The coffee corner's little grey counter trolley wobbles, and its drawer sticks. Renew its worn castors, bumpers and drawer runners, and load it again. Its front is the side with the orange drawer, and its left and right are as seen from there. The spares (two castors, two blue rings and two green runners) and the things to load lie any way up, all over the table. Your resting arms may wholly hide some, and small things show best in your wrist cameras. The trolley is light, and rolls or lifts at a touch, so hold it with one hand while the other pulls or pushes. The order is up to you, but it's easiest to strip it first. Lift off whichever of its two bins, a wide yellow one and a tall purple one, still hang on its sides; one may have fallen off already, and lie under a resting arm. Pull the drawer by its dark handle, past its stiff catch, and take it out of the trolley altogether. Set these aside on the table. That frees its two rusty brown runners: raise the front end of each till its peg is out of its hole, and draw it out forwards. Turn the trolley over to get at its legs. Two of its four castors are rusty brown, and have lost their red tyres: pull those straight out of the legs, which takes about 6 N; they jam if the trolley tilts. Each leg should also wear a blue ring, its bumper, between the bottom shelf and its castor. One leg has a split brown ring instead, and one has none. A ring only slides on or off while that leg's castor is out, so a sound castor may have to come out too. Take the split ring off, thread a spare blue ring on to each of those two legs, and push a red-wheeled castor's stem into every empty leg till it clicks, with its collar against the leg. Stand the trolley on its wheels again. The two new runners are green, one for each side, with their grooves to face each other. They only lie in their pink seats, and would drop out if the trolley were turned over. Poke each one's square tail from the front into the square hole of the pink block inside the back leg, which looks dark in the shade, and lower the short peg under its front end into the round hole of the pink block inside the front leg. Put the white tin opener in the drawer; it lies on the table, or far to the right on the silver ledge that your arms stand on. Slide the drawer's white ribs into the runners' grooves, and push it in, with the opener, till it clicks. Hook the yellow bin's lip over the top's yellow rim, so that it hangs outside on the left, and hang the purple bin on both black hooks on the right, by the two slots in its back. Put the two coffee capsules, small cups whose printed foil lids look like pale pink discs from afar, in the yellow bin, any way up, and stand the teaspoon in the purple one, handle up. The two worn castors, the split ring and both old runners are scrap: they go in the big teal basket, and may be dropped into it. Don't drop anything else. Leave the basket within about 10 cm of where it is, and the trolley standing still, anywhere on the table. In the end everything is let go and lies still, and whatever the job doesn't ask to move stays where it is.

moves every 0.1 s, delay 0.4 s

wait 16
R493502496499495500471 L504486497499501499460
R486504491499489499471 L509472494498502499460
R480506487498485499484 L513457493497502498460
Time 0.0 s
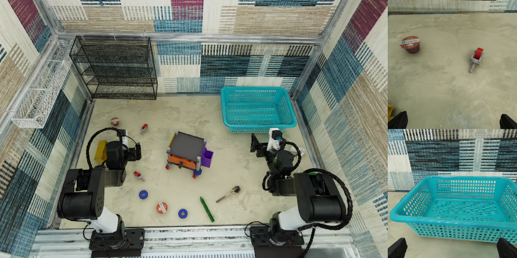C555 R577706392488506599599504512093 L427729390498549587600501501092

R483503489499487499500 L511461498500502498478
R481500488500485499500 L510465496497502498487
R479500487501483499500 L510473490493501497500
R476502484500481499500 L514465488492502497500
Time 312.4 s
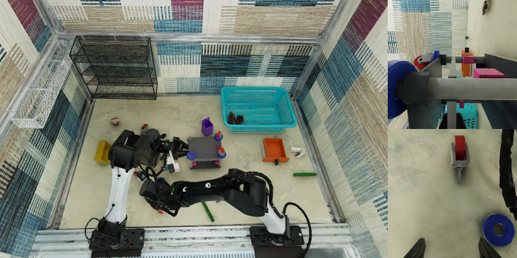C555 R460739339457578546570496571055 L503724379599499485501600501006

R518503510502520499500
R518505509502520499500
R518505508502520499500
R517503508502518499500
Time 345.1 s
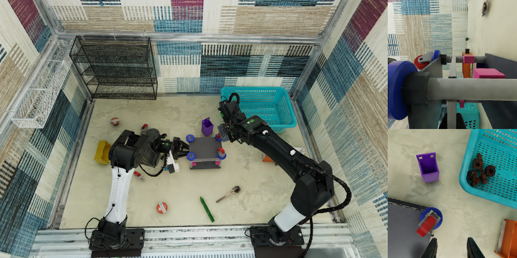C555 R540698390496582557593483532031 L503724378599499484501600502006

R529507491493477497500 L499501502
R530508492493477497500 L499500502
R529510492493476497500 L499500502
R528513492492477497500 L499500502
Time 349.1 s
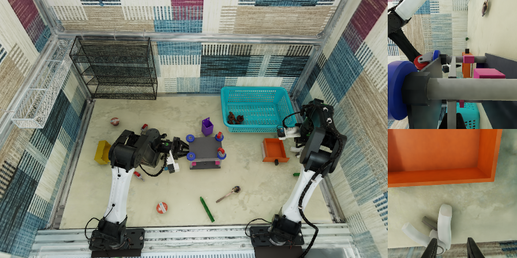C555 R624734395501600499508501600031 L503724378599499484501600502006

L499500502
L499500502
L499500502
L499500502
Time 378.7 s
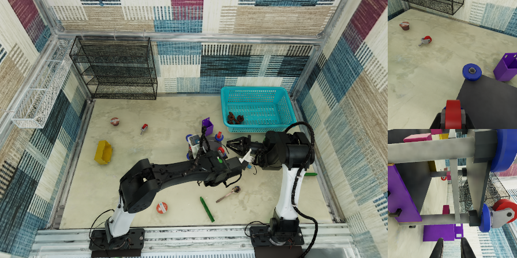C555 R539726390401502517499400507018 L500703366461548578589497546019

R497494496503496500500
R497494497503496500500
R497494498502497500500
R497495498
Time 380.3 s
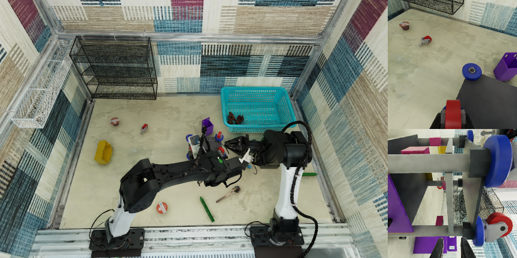C555 R537724388400501510500400503018 L500703366461548578589498546019

R504503499
R503503500
R502503501
R496503498500498500500
R489503494500496500500
R484503491500494500500
R481504490499494500500
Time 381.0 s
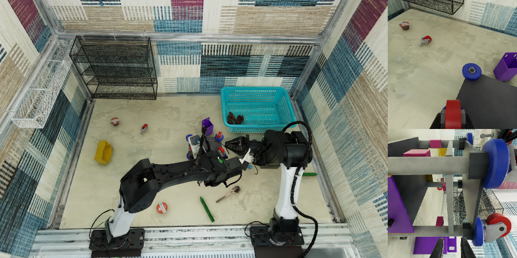C555 R537724388400501508500400502018 L500703366461548578589498546019

R480503489499493500500
R482503490499494500500
R488503493499496500500
R489503493499497500500
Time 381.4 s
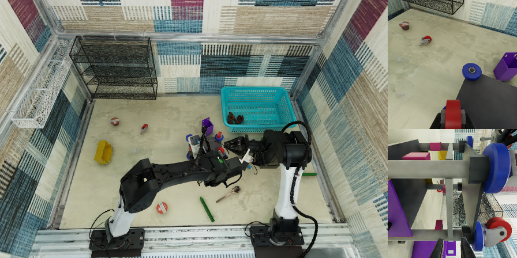C555 R535724387400500505500400501018 L500703366461549578589498546019

R490503494499497500500
R488503493499496500500
R490503494499497500500
R491503494499497500500
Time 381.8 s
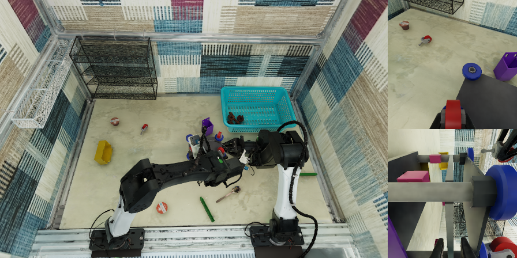C555 R531724384400500501500400502018 L500703366461549578589498546019

R491503494499497500500
R489503493499496500500
R490503494499497500500
R493502495
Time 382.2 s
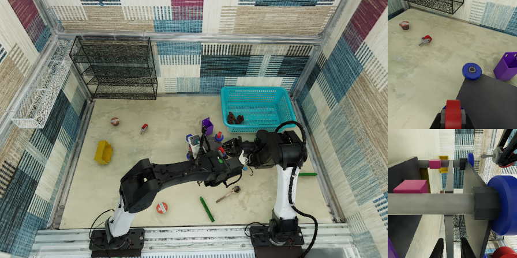C555 R529724383400500498500400502018 L500703366461549578589498546019

R496503497
R497503498
R497503498
R497503498
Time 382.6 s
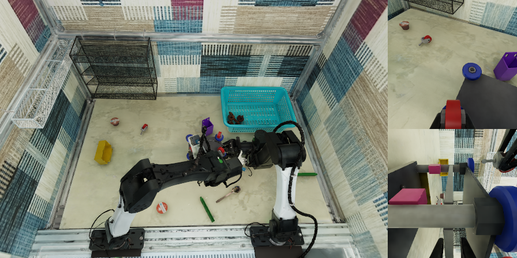C555 R527724382400500496500400502018 L500703366461549578589498546019

R497503498
R497503498
R498503499
R500502500
R500503500
R500502500
R500502500
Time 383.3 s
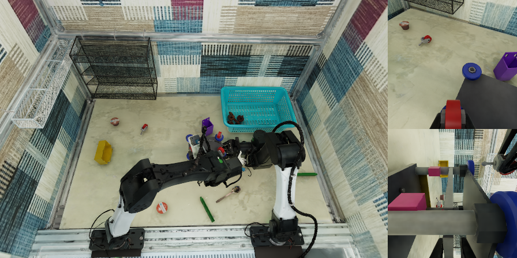C555 R526724381400500495500400502018 L500703366461549578589498546019

hold
hold
R500500500500500500482
R500500500500500500482
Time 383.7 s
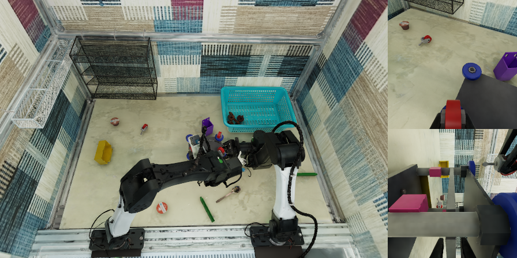C555 R526724381400500495500400502018 L500703366461549578589498546019

R500500500500500500495
R500501500500500500495
R500501500500500500495
hold
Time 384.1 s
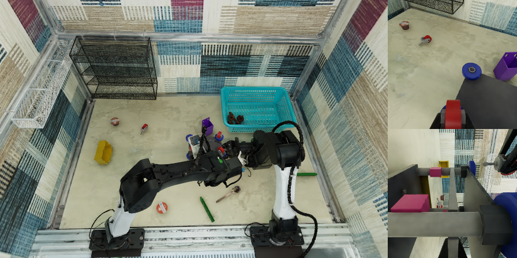C555 R526724381400500495500400502005 L500703366461549578589498546019

hold
hold
hold
L497500504499500500490
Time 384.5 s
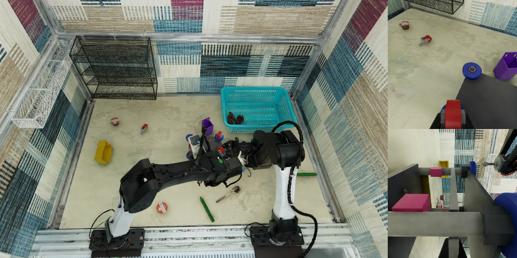C555 R526724381400500495500400501005 L500703366461549578589498546019

L495501508498499500490
L494501508
L494500508497500501490
L496500507497501501490
L497500507497501501490
L498501505
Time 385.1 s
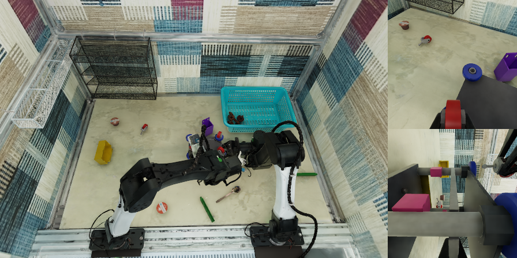C555 R526724381400500495500400501005 L499703368460549577588498547019

L499502502
L500503500
L500504499
L499504499
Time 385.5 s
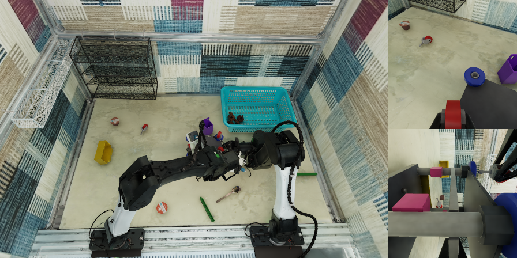C555 R526724381400500495500400501005 L497704370459551576588501547019

L498504498
L497504498
L497504498
L497504498
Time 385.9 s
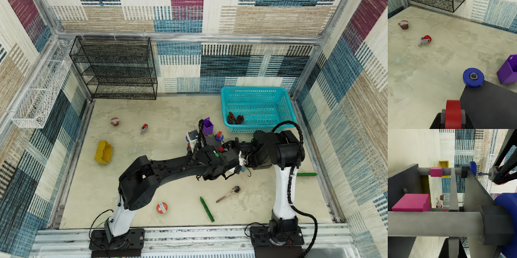C555 R526724381400500495500400501005 L498704371460551576588499547019

L496504497
L497503498
L498502498
hold
hold
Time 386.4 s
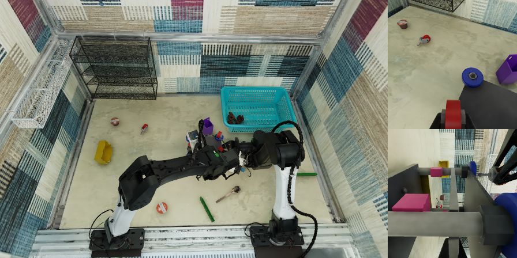C555 R526724381400500495500400501005 L498705371460551576588500547019

L500498500
L500498500
L500498500
L500498500
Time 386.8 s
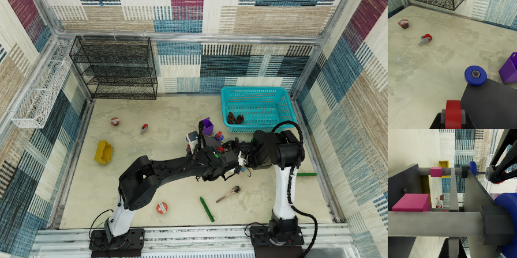C555 R526724381400500495500400501005 L498706371460551576588501547019

L500498500
L500498499
L500498500
L499498500
L500495500
L501492499
L502491498
L503490497499501498490
L503492498
L503495498
L503496499
L502498499
L502498499
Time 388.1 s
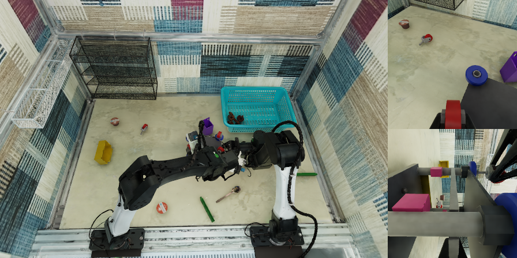C555 R526724381400500495500400501005 L497706370459552575589502546019

L502498499
L502497499
L502497499
L501497499
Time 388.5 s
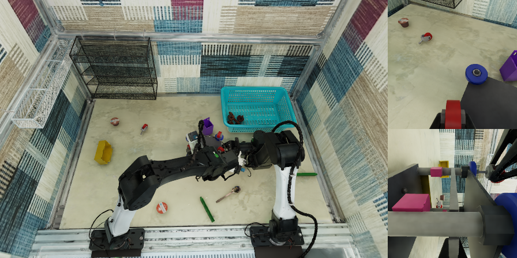C555 R526724381400500495500400501005 L498706370460553575589501546019

L502497499
L501497499
L501497499
hold
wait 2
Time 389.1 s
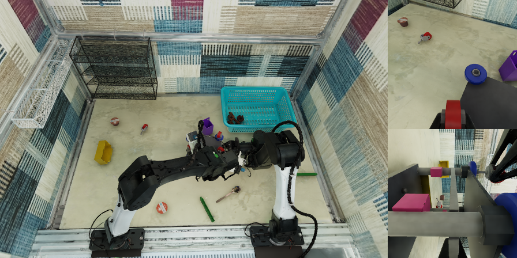C555 R526724381400500495500400501005 L498706370460553575589501546019

hold
L500501500
L501502500
L501502500
L501503500
L500503500
L500503500
L500504500
L500505500
L500505500
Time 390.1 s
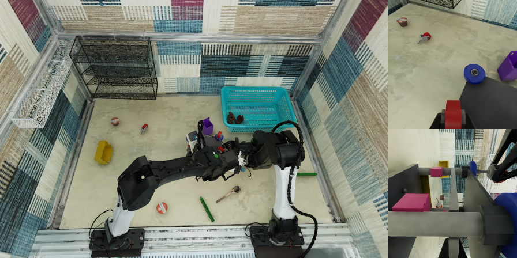C555 R526724381400500495500400501005 L498705370461553575589500546019

L500506500
L500505500
L500506500
L500505500
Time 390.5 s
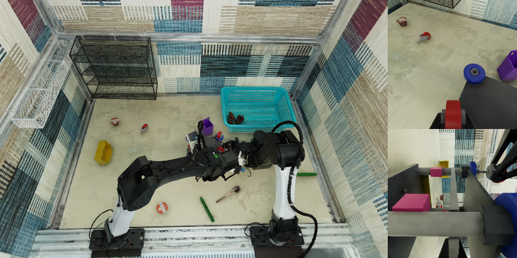C555 R526724381400500495500400501005 L498706370461553575589500546019

L500504500
L500503500
L500503500
L500503500
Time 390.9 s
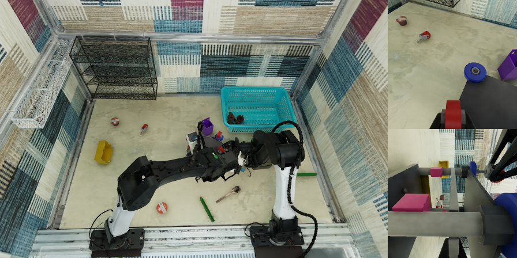C555 R526724381400500495500400501005 L498707370461553575589500546019

L500502500
L500502500
L500502500
L500502500
L500502500
L500502500
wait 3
L500506500
L500509500
L500512501
L500512501
L500511501
L500512501
L500512501
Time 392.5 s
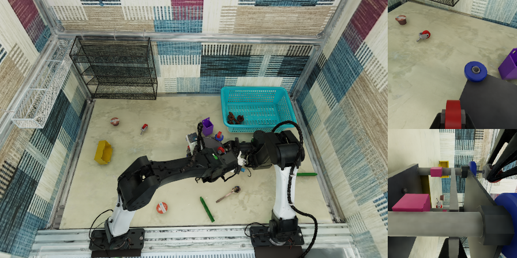C555 R526724381400500495500400501005 L498708370461553576589499546019

L500511501
L500510501
L500510501
L500510501
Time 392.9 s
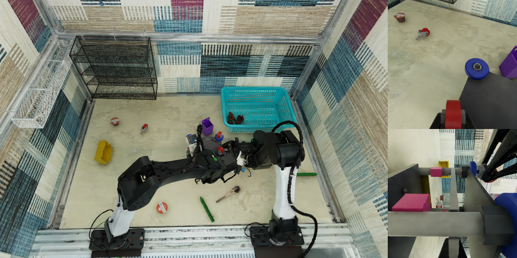C555 R526724381400500495500400501005 L498710370462553576589499546019

L500509501
L500508501
L500508501
L500507501
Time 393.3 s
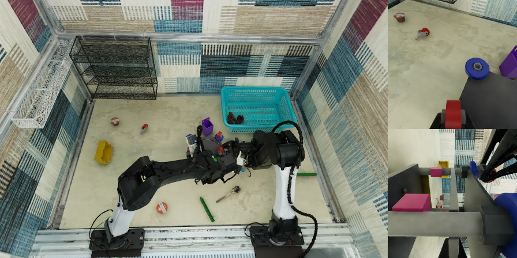C555 R526724381400500495500400501005 L498711370462552576589498546019

L500505501
L500504500
L500504500
L501504499
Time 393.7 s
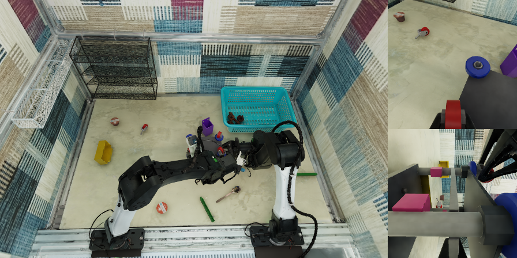C555 R526724381400500495500400501005 L498712370461552576589499546019

L500504499
L501503499
L500503500
L500503500
L500503500
L501503499
L501503499
L501502499
L500500499
L500500500500499500514
L500501500500499500511
L501500499499499500510
L500495500
L500495499
L500495500
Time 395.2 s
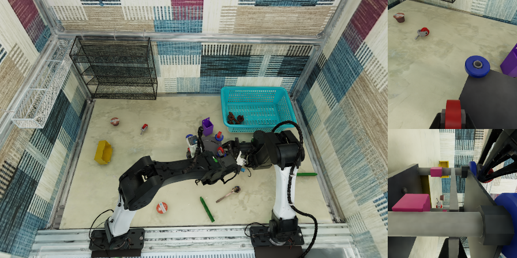C555 R526724381400500495500400501005 L498713370461552576589501545030

L504490491
L509485482
L511471480503503503507
L512458481507506507507
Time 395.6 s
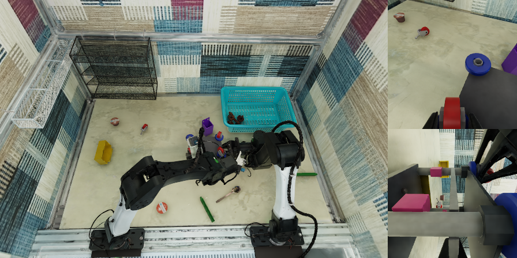C555 R526724381400500495500400501005 L498713370460552576589501546030

L507441492511509512500
L502429504515512517500
L490435520510512521500
L481443529504512524500
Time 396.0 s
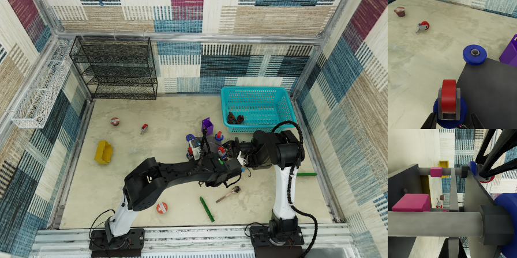C555 R526724381400500495500400501005 L503710364462555575590502544036

L473456535496510520500
L468465540491508514500
L477471529494507508500
L480484524490508505500
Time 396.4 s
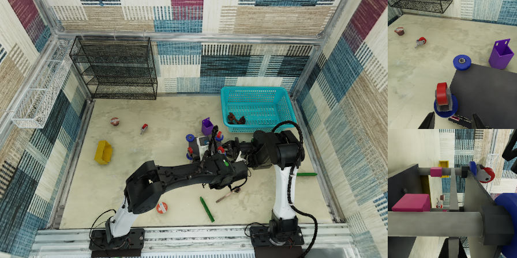C555 R526724381400500495500400502005 L504702365463549579593516534036

L481494522487508504500
L483496519489507502500
L478498522488506500500
L477500523487507499500
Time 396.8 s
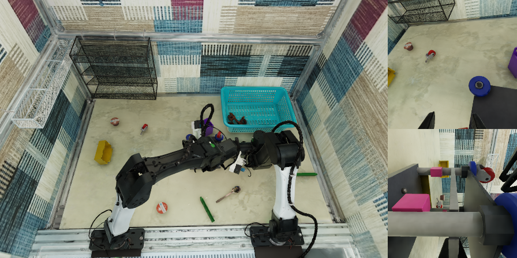C555 R526724381400500495500400502005 L495698377459554573591531528036

L480497520489508498500
L478498523489508497500
L478500523489509496500
L479499522490509496500
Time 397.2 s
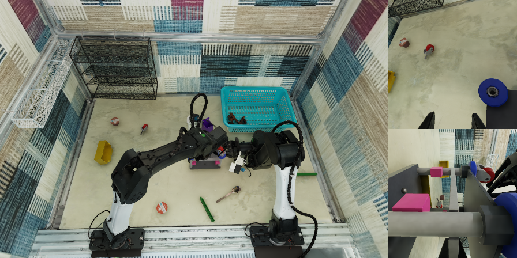C555 R526724381400500495500400502005 L488705382460567562591539517036

L477501524490510495500
L477504525490511495500
L478506526490511495500
L477508528491512494500
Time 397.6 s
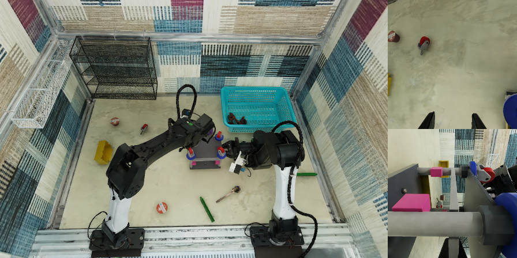C555 R526724381400500495500400501005 L479711389464579550592538507036

L478511529491512494500
L478509532492513493500
L487500528497511494500
L486498528499512493500
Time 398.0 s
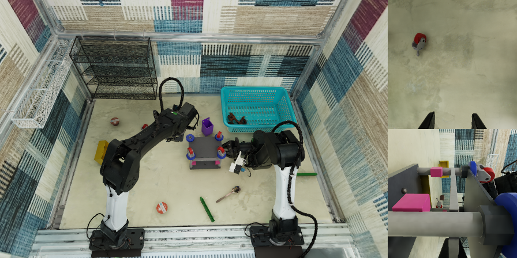C555 R526724381400500495500400501005 L469716395471588537594533496036

L483499528499512493500
L478502533498513492500
L480500530501510494500
L477501528501510494500
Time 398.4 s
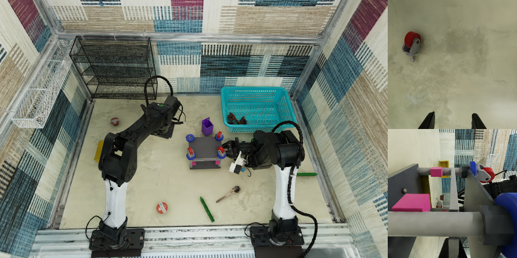C555 R526724381400500495500400501005 L461723400480595526596524486036

L477500526501512493500
L477500530501513493500
L477499526502511494500
L479497521502510496500
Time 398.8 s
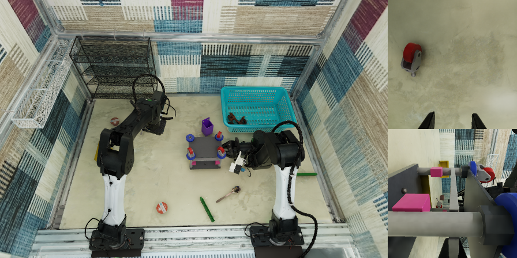C555 R526724381400500495500400501005 L452729406490598519597514478036

L485495517502510497500
L488492517504509497500
L490492516504508498500
L489492513504506499500
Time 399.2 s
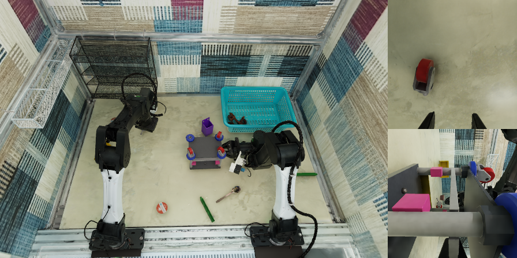C555 R526724381400500495500400501005 L444733412500599515596504471036

L489491514504505500500
L489491513504505500500
L490491513505504500500
L490491512505504500500
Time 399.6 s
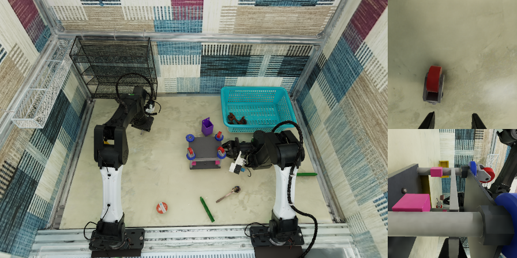C555 R526724381400500495500400501005 L442735415506599513594499466036

L491490511505504501500
L493489511505503502500
L495488511505503502500
L496488510505502502500
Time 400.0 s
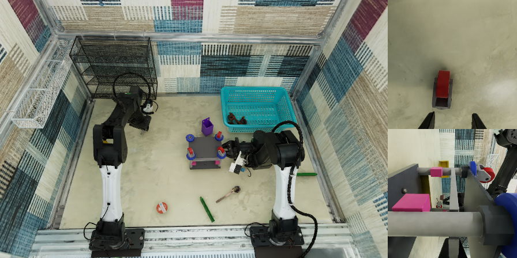C555 R526724381400500495500400501005 L440736416509599512593496464036

L496488509505502502500
L496489509505502502500
L495488509506502502500
L495489509505501502500
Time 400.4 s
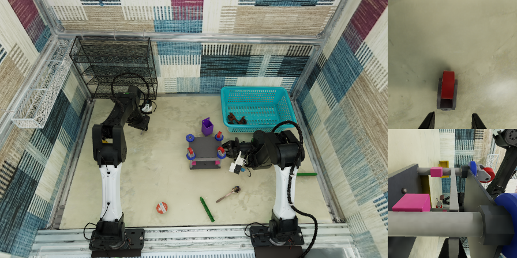C555 R526724381400500495500400501005 L439736416510599512593495463036

L496491507505501502500
L497491507504500502500
L498493505504500502500
L499493503503500501500
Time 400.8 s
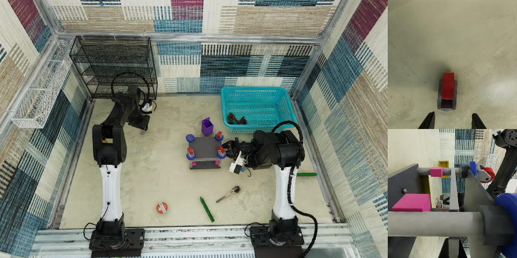C555 R526724381400500495500400501005 L439736417510599512592496462036

L499494502
L500494500
L500495499
L500495499
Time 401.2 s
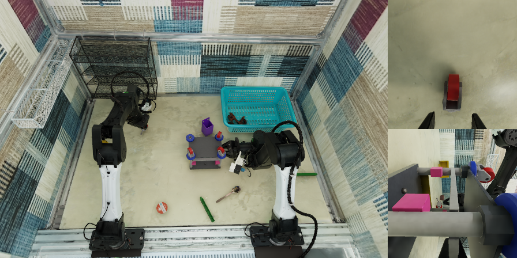C555 R526724381400500495500400501005 L438735418508599515592498461036

L501495499
L501497498
hold
L500502498
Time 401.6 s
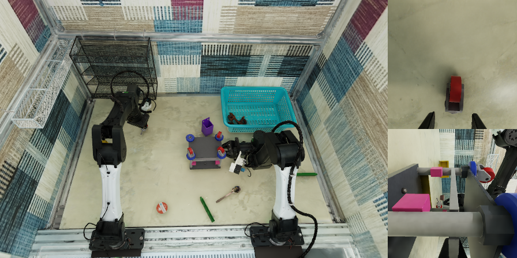C555 R526724381400500495500400501005 L438734419508598516592499461036

L500503499
L501503499
L501503499
L500503499
